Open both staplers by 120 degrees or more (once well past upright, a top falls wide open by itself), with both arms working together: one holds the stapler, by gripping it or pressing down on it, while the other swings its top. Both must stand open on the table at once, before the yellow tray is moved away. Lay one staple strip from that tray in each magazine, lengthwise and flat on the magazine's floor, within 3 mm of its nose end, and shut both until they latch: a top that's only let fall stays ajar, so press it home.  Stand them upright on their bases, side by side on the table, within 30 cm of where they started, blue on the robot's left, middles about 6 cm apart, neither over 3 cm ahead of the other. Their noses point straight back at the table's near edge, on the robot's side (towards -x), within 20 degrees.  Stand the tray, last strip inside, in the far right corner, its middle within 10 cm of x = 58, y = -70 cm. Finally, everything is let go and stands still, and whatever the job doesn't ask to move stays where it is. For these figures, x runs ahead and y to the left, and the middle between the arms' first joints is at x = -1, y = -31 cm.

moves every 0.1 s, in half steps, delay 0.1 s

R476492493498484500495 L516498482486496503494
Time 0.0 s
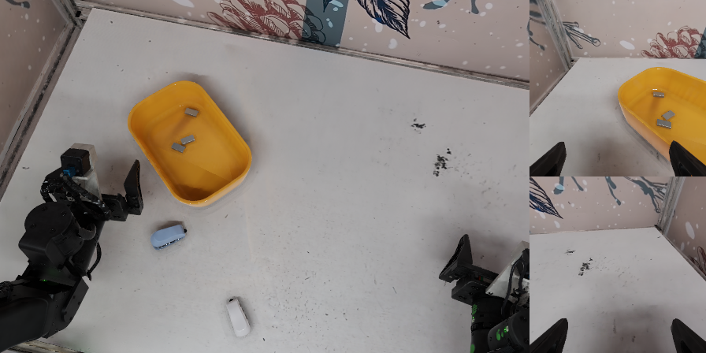C569 R594668283534531589593501464096 L433665321508529595599506490096

R451484484496468501495 L531498464470492505494
R432474478494456499492 L542490452461488507489
R423472476494450499494 L538492450454482506492
R420486473487446499492 L526516441443478511489
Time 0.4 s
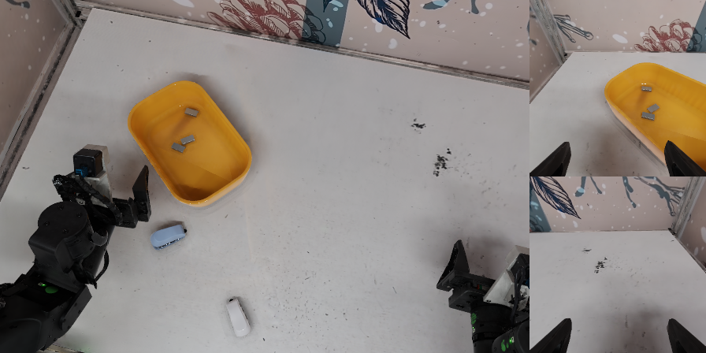C569 R588664282521531593597502477087 L441661317508537593599505489085

R417500469482446500495 L519536430435476512492
R415504468479444499492 L514536425435476512489
R413498468481444498495 L514526423439474510492
R414486472485442497492 L512522424440474507489
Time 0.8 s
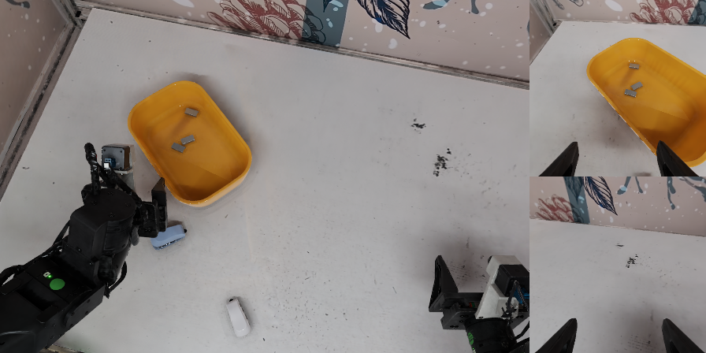C569 R575662276494537593600501506077 L451661308502562578600505493069

R415474476489442496495 L513526421439474510493
R413466477491442496492 L510528418439476510489
R412468473491442496495 L512526417441476509492
R409468469493440495492 L514526415442478505490
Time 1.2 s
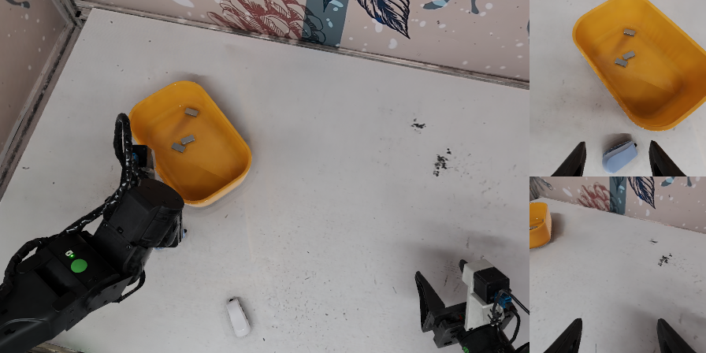C569 R566660273475542587596501528068 L457662301497579562600504500057

R409468467493440495495 L520524414441478503494
R410466465493440495492 L522524413441480501500
R412462464495440495495 L524524415441480501500
R414462464495442495492 L523524413440480499500
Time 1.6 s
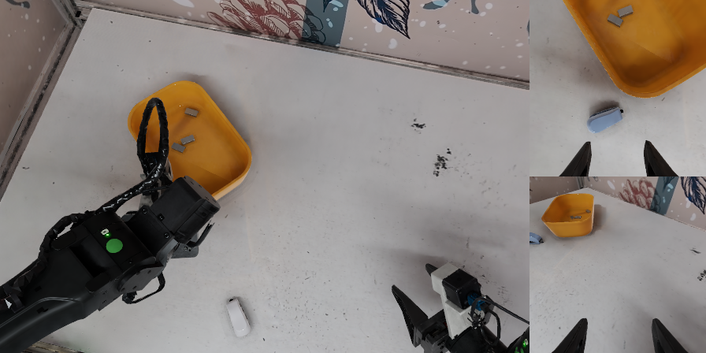C569 R553656269453546575585501553059 L463664292494592540600503507049

R414468462493442495495 L525524412440480499500
R415470460493442495492 L527524410440482497500
R417470459493442495494 L529524411441482495500
R442476468495458497500 L531526411441482495500
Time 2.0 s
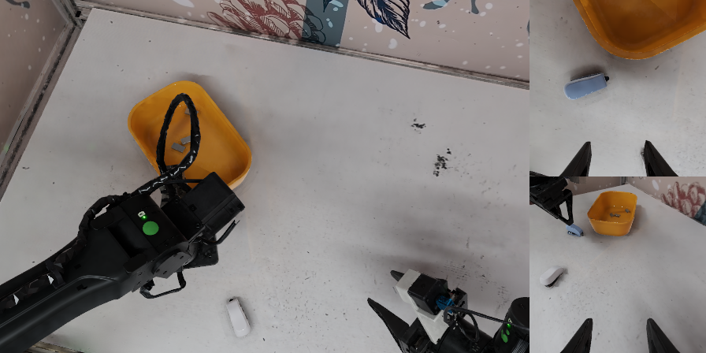C569 R541652265436550558567500574049 L471668283497599516599501514049

R466482477498474500500 L531526411440482497500
R486486483500488502500 L536524412441482495500
R490486490500492502500 L536522412441480493500
R490484492500492502500 L519512430456484496500
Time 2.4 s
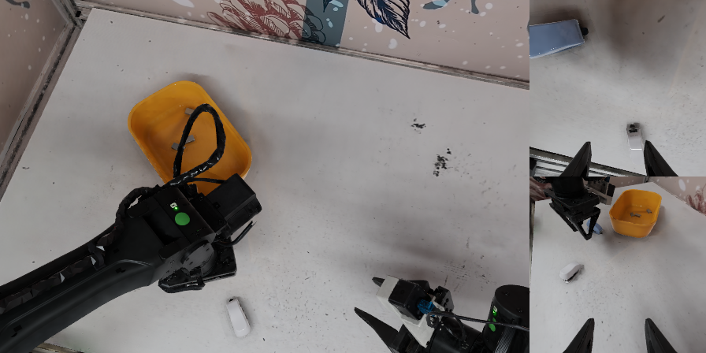C569 R536651263430552549558501582048 L479674273504599489597499523049

R490482492501494504500 L518508434458486495500
R493482495503494503500 L517508439460488497500
R495486497 L519512438460488497500
R498488498 L511510448467492501500
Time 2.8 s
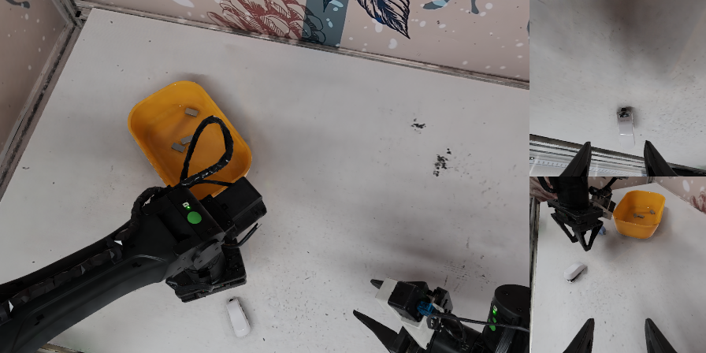C569 R535650262428551547556502583048 L483676267511596475596497529049

R498492500 L508506453471492500500
R500496500 L504506454472492502500
L503508456472492502500
L498510455472494504500
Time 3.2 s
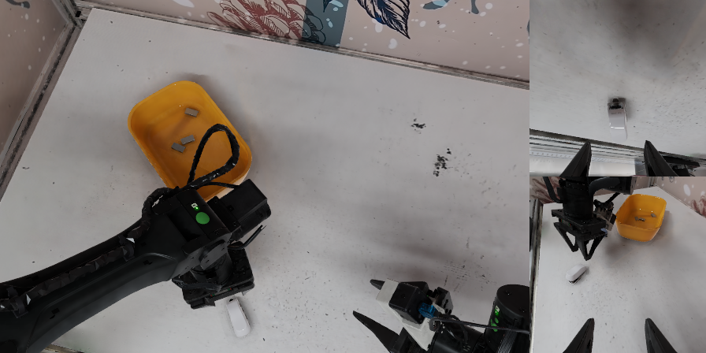C569 R535649262428551547555501583048 L486676265515594469595495532049

L496510456474494504500
L496510454474494504500
L496512454475494506500
L493510459477496507500
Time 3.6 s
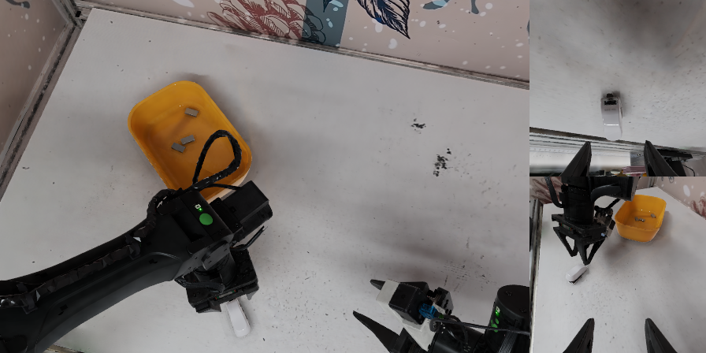C569 R535649262428551547555501583048 L489677262520591464594493534049

L488508464479496509500
L482506467482498510500
L480506468482498510500
L480506468482498510500
